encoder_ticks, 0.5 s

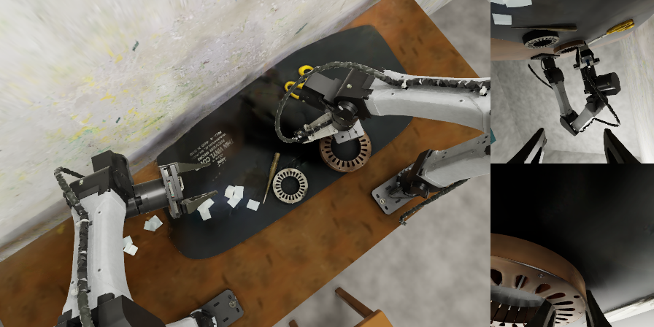R joints 25 93 51 -56 8 -50, 213 -237 22, -6 -19 -98, 97 -25 -1, 28. L joints -8 105 70 -73 72 -56, 258 111 160, -23 -93 -28, 92 -30 25, 57. Camera 153 88 764, 15 -10 -98, -54 -84 0
2335,3102,2630,1413,2144,1483,28,1953,3241,2842,1219,2872,1412,57

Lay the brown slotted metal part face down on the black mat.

2344,3130,2626,1449,2157,1496,46,1953,3241,2842,1219,2872,1412,58
